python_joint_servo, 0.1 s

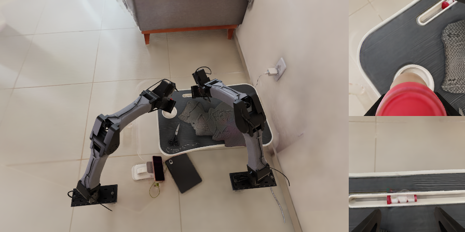R joints 24 127 97 -30 14 20, 507 -200 46, 52 -3 -85, -1 -100 3, 71. L joints -44 133 115 -42 -5 -9, 423 -4 78, 41 -27 -87, -56 -83 0, 57. Camera -135 -4 995, 46 -3 -88, -9 -100 -2
right.servo_j([0.415, 2.217, 1.688, -0.526, 0.246, 0.341])
right.gripper.move(0.071)
left.servo_j([-0.763, 2.323, 2.002, -0.733, -0.081, -0.162])
left.gripper.move(0.057)

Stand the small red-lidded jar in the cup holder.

right.servo_j([0.427, 2.220, 1.687, -0.476, 0.254, 0.359])
right.gripper.move(0.072)
left.servo_j([-0.765, 2.334, 2.024, -0.755, -0.075, -0.144])
left.gripper.move(0.051)
